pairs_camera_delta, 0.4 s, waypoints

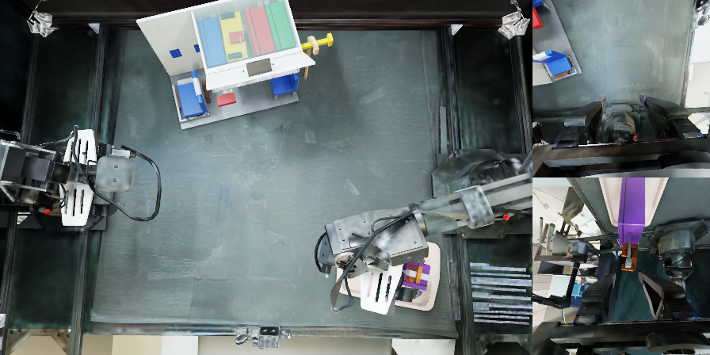R 253 165 619, 69 36 63, 26 -93 25, 42. L -268 14 673, 31 16 94, -1 99 -16, 62. Camera 867, -1 -17 -99

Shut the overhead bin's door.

R: position x=-2 y=-4 z=-3 rotation rx=+0.0 ry=+0.7 rz=-0.2 grip=+1 | L: position x=+0 y=+0 z=+0 grip=+1
